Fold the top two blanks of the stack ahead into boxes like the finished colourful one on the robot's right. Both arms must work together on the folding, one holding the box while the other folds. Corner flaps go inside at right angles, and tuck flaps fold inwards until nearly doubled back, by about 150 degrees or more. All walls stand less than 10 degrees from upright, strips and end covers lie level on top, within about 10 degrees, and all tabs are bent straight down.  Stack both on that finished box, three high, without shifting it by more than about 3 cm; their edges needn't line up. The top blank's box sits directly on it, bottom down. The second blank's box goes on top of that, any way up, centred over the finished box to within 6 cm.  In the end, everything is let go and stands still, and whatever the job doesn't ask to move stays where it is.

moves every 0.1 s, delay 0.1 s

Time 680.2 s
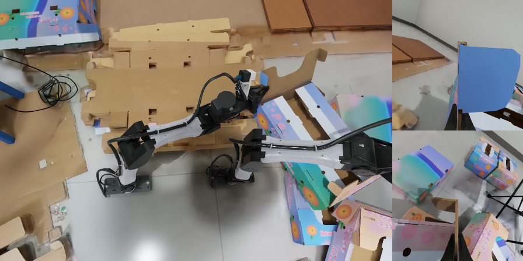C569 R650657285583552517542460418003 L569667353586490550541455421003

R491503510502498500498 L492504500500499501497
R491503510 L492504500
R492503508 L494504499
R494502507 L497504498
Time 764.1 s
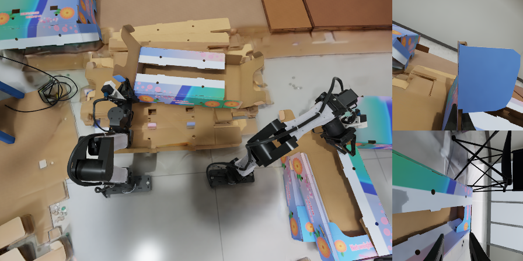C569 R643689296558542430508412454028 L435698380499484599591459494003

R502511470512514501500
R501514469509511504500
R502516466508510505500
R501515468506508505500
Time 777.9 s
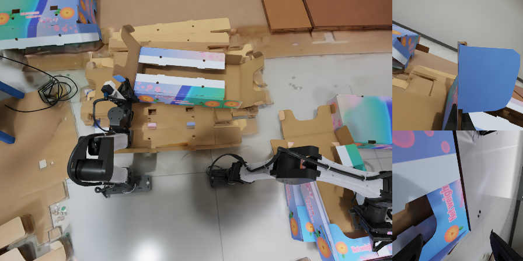C569 R646700229511568427491428431081 L435698380499484599591459494003

R499522488497500502500
R495529486498499506500
R494528484500499507500
R493527481500499508500
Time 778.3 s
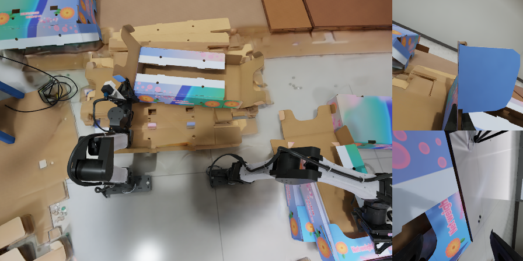C569 R649702226515564425487426434081 L435698380499484599591459494003

R495528480501499507500
R495532482502499508500
R495532488503498509500
R496530493504498509500
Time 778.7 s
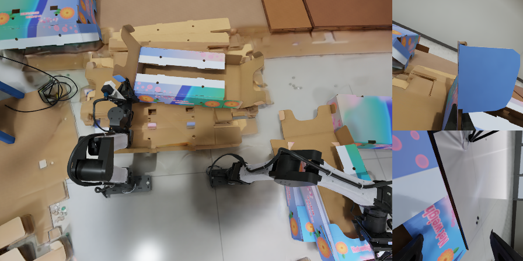C569 R649703220515561423484424437081 L435698380499484599591459494003

R497527496504498509500
R497524497504498509500
R497522496504498508500
R498518496504499508500
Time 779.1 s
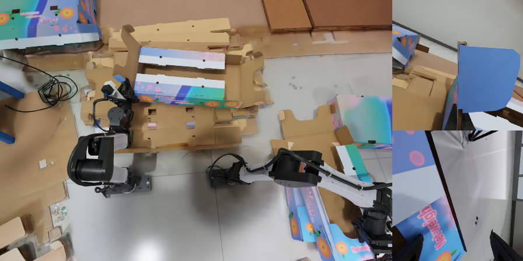C569 R649703219515561423486424437081 L435698380499484599591459494003

R498515497504499507500
R500511496504499506500
R500511496504499506500
R501514496503499506500
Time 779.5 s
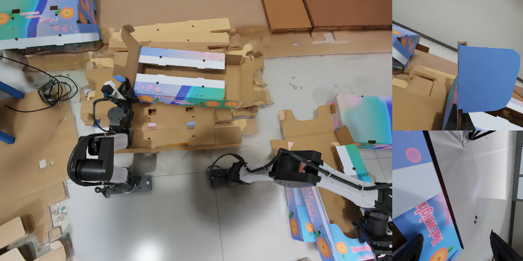C569 R648701219514562423487424436081 L435698380499484599591459494003

R501519496503499506500
R501522497504499507500
R501522497504499507500
R501522497503499507500
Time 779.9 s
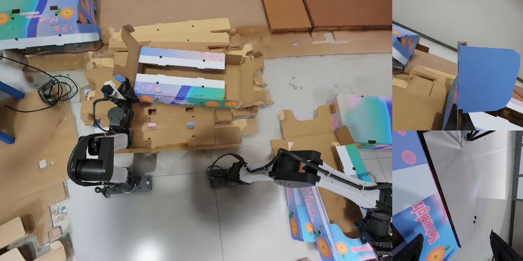C569 R648700218515562423486424436081 L435698380499484599591459494003

R501522497503499507500
R500520498503499506500
R499512499502499504500
R499505500
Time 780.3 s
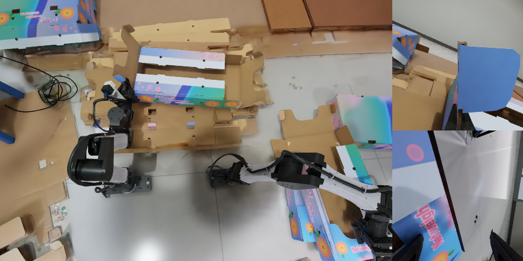C569 R648704218512564424490425435081 L435698380499484599591459494003

R500503501
R500503501
R500503501
R500503501
R500503501
R500503501
R499503501
R499503501
R499503501
R499502500
R499502500
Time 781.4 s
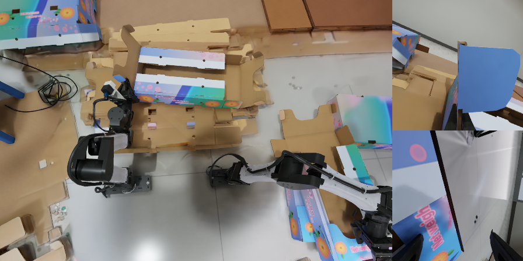C569 R648705218512565425491425434081 L435698380499484599591459494003

hold
hold
hold
hold
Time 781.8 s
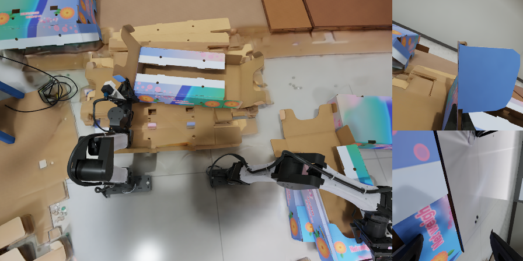C569 R648705218512565425492425434081 L435698380499484599591459494003

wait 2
R499491508
R497482516
R497473521499501498494
R501460524497501494494
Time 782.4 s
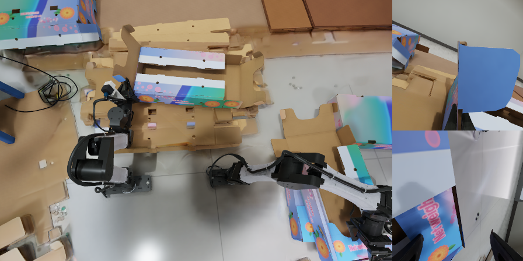C569 R645707220508568427496427432079 L435698380499484599591459494003

R498461526495500494492
R493466527494499495495
R486474527493497497492
R480481528493497499494
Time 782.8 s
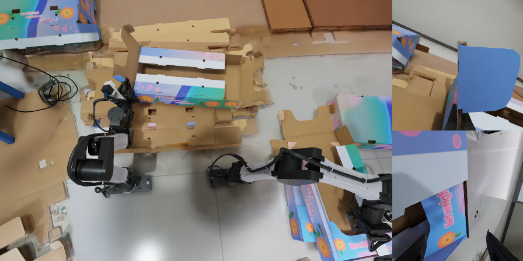C569 R645703229508567427501426432070 L435698380499484599591459494003

R479487527492496500493
R480490526492496501495
R480491525492496501493
R481491524492496500495
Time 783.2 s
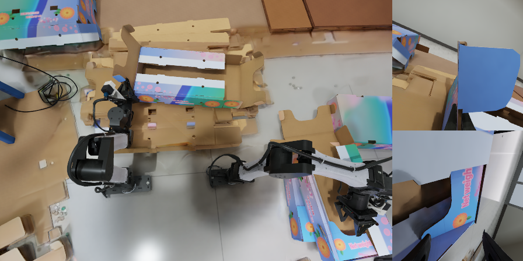C569 R638706238507565424511424436060 L435698380499484599591459494003

R482496512493498498500
R483501500494499496500
R488497495495500495500
R493490498496500497500
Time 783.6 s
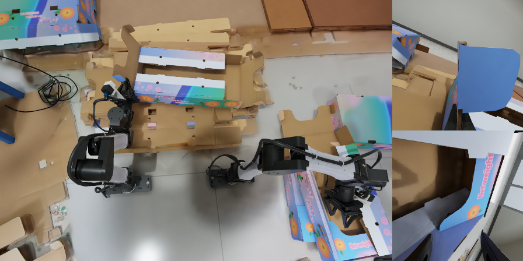C569 R633711243508562422516422439057 L435698380499484599591459494003

R497486493497500496500
R499487489497501495500
R499490487497501495500
R499491487498500496500
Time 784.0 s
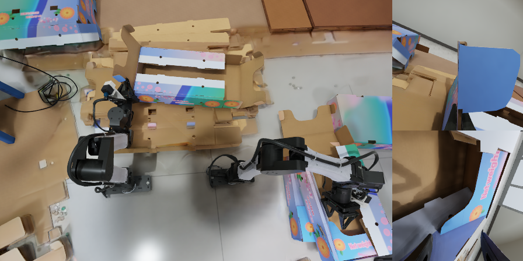C569 R632713241508561421516421440057 L435698380499484599591459494003

R499493488498500497500
R499495487
R499497487
R499498486
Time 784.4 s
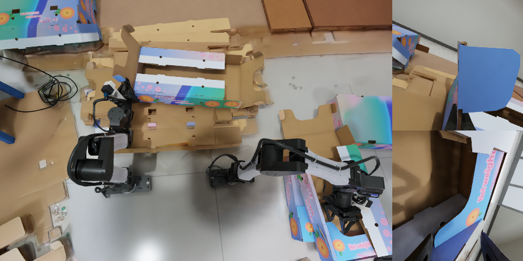C569 R633713238509560421515420441057 L435698380499484599591459494003

R497497488
R495495490
R494493491
R493491490
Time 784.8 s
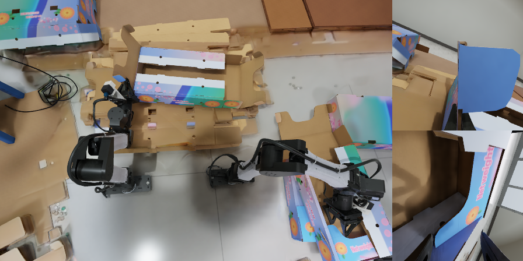C569 R633714235510560421515420441057 L435698380499484599591459494003

R495488493
R495486493
R496483493498501498500
R496481493498501498500
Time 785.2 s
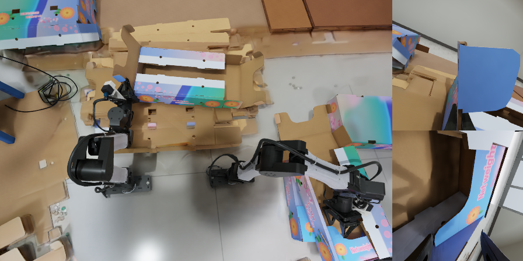C569 R633714235510562422515421440057 L435698380499484599591459494003

R496478493497501497500
R497475494497501497500
R498472494497502496500
R499470493497502495500
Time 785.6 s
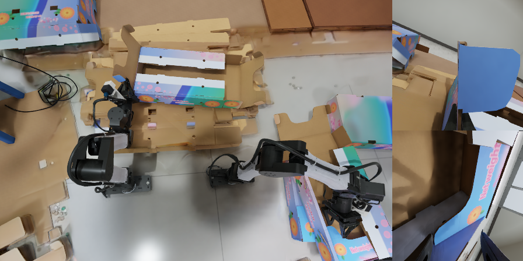C569 R632715234509562422518422439057 L435698380499484599591459494003

R501471494496501494500
R501473494496501494500
R501474495496501494500
R501474495496501494500
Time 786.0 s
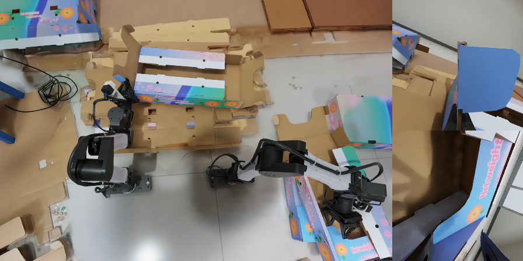C569 R632714234508563422518423439057 L435698380499484599591459494003

R501474495496501494500
R501474495496502494500
R501477496497501494500
R500485499498501496500
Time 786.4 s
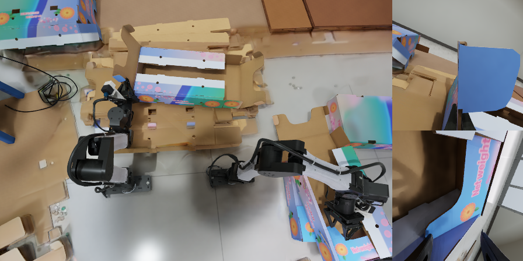C569 R632710233509561421516421441057 L435698380499484599591459494003

R500495500
hold
R501502501
R501502501
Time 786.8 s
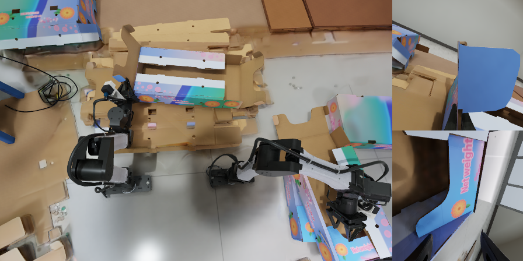C569 R632707233510559420513420442057 L435698380499484599591459494003

R501502501
R501502501
R501503501
R501503500
R501502500
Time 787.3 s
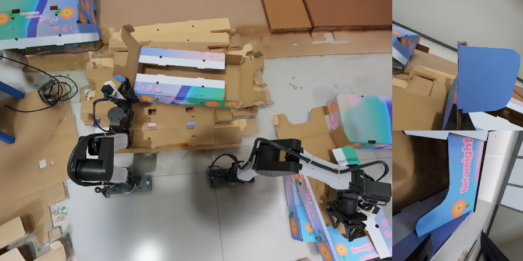C569 R632706233510559420513420442057 L435698380499484599591459494003

R501502501
R501502501
R501495507498503497512
R501489514495506495512
R502484518492509491517
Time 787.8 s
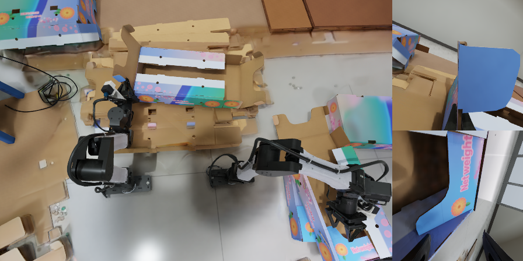C569 R631706233509559420512419442065 L435698380499484599591459494003

R503484519490510489511
R501491514490512488511
R500497511489513488506
R500503508489513488507
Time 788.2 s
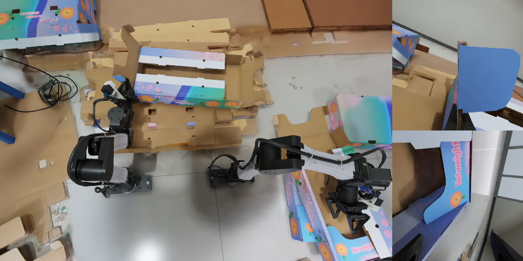C569 R631702240506552415501415448083 L435698380499484599591459494003

R501506507488513487500
R500509504488513486505
R500511502488512486500
R500508501491509489500
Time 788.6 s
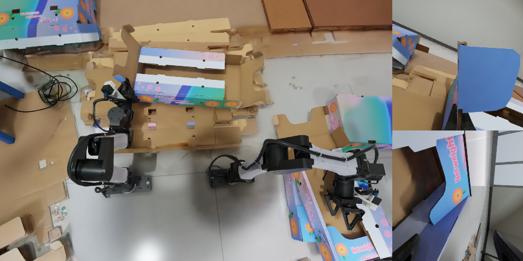C569 R631705242500543410487410458090 L435698380499484599591459494003

R498508498494505493500
R498507496496503496500
R497509495496501499500
R495512495497501501500
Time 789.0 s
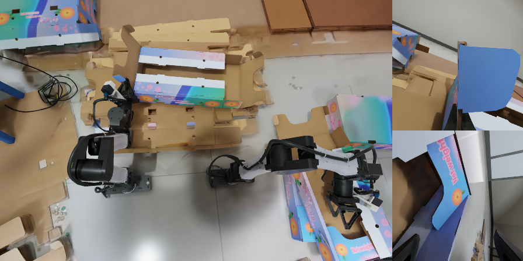C569 R632706242499538408476410463090 L435698380499484599591459494003

R493513495498501503500
R493512494498501504500
R493510494498501504500
R493509496498500505500
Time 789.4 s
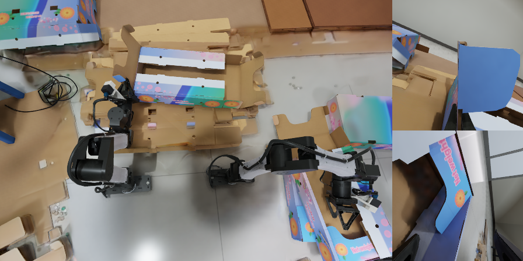C569 R632708241499537407473411464090 L435698380499484599591459494003

R494507497498500505500
R494506497498500505500
R494506497499500504500
R494506497499500504500
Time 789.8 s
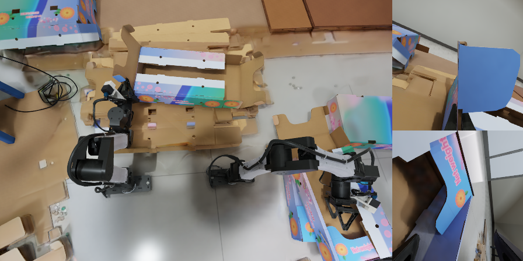C569 R632709241499537407474410465090 L435698380499484599591459494003

R495504498499500503500
R497501499
hold
hold
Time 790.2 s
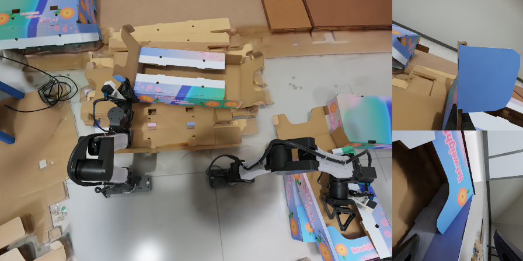C569 R631711240498536407477409465090 L435698380499484599591459494003

hold
hold
R499498495
R499498489
R498498486
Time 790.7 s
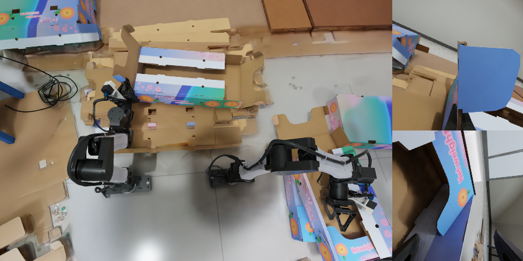C569 R631711239498536407476409466090 L435698380499484599591459494003

R497497486
R497499486
R498500487502498503500
R498502487502498503500
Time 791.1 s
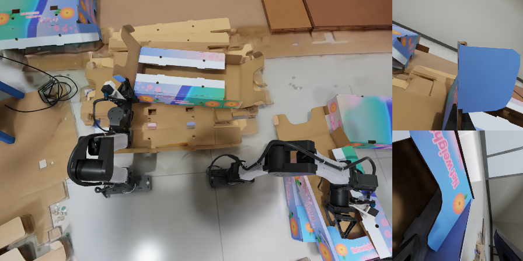C569 R631711233497534406474409468090 L435698380499484599591459494003

R499503488503498503500
R498500492503498502500
R498496495503498502500
R498494498502498500500
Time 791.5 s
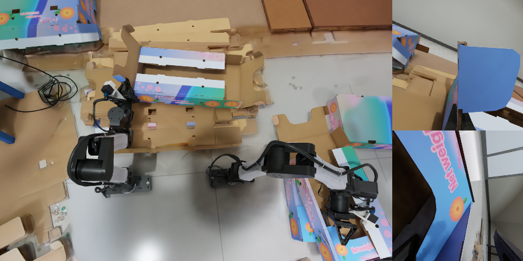C569 R630712229496535406477408467090 L435698380499484599591459494003

R498492498502498499500
R497491499502498499500
R497490500
R497490500
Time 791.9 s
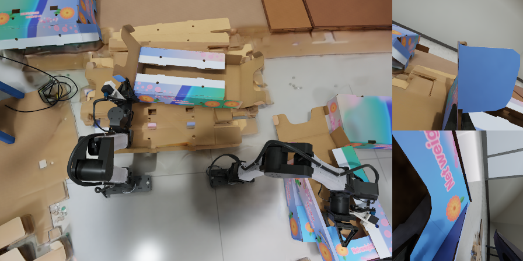C569 R629711228496535406478408467090 L435698380499484599591459494003

R497490500
R497490500
R496489501
R497488501
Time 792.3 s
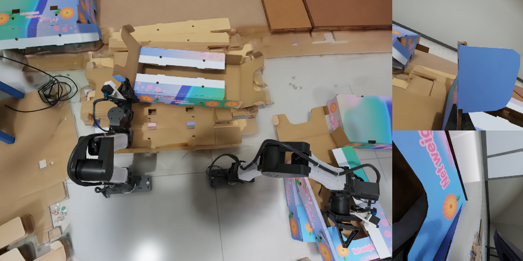C569 R628709228497535406478408467090 L435698380499484599591459494003

R498487500
R500486499
R500485499
R501484499501499497500
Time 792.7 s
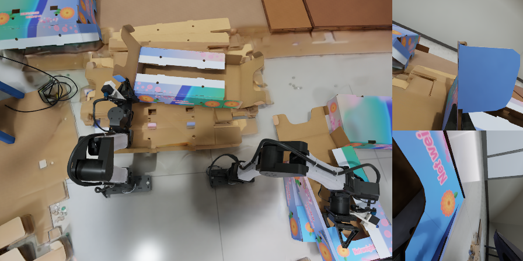C569 R627707228496535407479408466090 L435698380499484599591459494003

R501481499501499497500
R502480498501499496500
R503480498500499496500
R504481498501499496500
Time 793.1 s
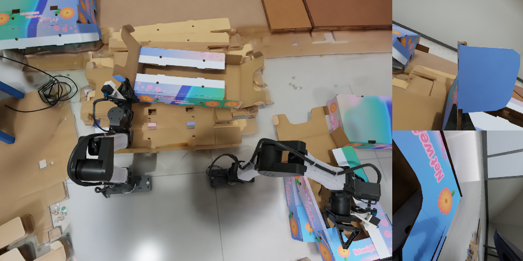C569 R626706227496536407480408466090 L435698380499484599591459494003

R504482498501499496500
R504483499501499496500
R504486500501499496500
R504487500501499496500
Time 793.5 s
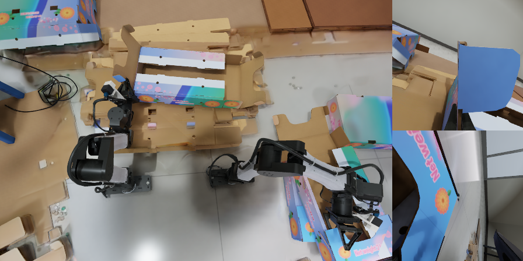C569 R626704227496536407480408466090 L435698380499484599591459494003

R505488500501499496500
R504488500501499496500
R504488500501499496500
R503491501500499496500
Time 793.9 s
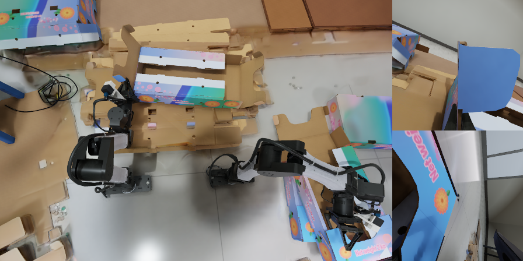C569 R626702227496536407479408466090 L435698380499484599591459494003

R503495501
R502498501
R502500500
R502500500
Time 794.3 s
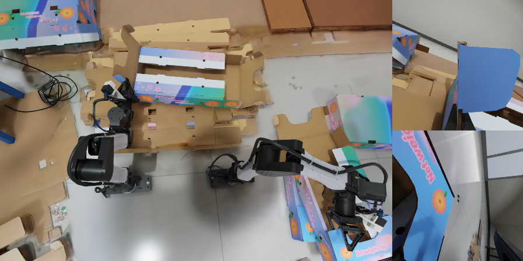C569 R626701227497536407477409465090 L435698380499484599591459494003

hold
hold
hold
hold
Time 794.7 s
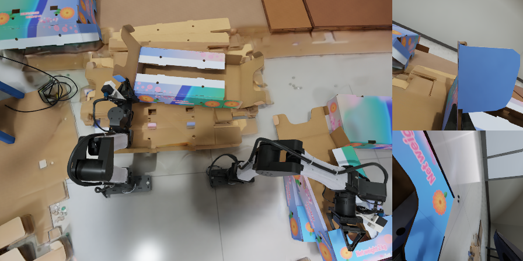C569 R627701227498536407477409465090 L435698380499484599591459494003

R501502503
R501503504
R501505505
R501507506
R502504513
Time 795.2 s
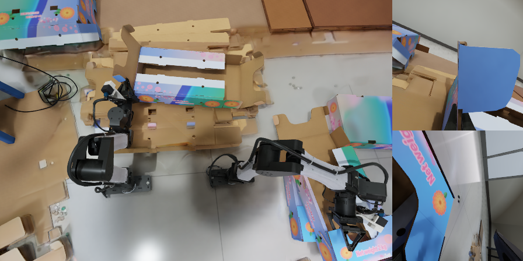C569 R627701227498536407476409465090 L435698380499484599591459494003

R504501518
R507497521
R508497520
R508500520498502499500
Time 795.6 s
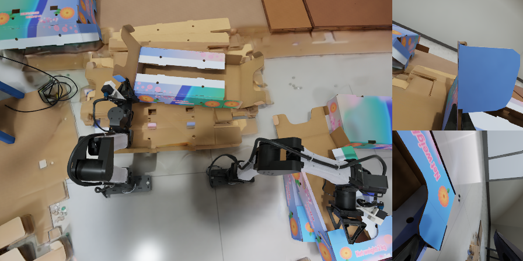C569 R627698233499538407478409464090 L435698380499484599591459494003

R508500520498502498500
R508489523501504490489
R507478526504506482489
R506479532506507475485
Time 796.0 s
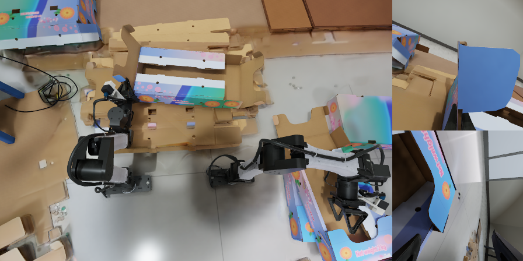C569 R628694240498539408478410463083 L435698380499484599591459494003

R505488538508507472491
R504502529507506479500
R502509530507505480495
R497513535507504482495
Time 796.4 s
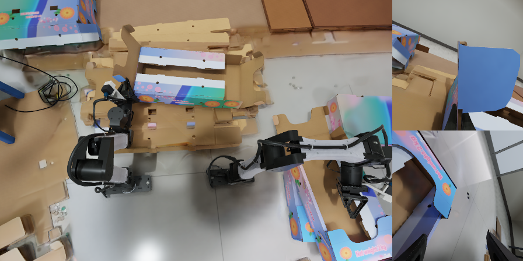C569 R628686250504545411456421458070 L435698380499484599591459494003

R496512531506503486500
R492511533507502484494
R487511535508501483494
R488510530507500486500
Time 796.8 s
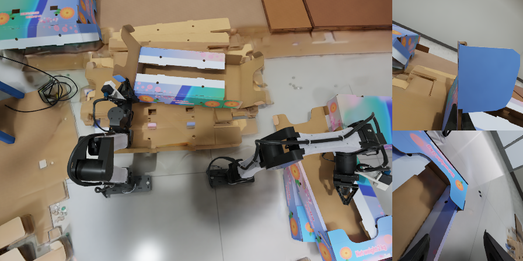C569 R628688261513549414443433453063 L435698380499484599591459494003

R487510531508500486495
R487513533508500485495
R489513529507500489500
R488512530508501488495
